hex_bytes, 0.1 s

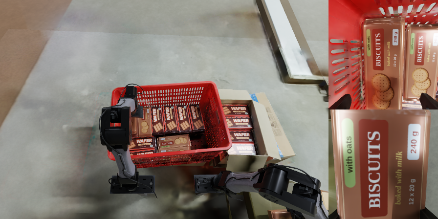R 563 920 -46, 27 96 3, 4 2 -100, 73. L -205 938 488, -22 94 27, 98 20 10, 92. Camera 1480, 0 88 48, 100 0 0

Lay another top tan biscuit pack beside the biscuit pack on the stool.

7EC8038348008008004397F17FF824800800800000
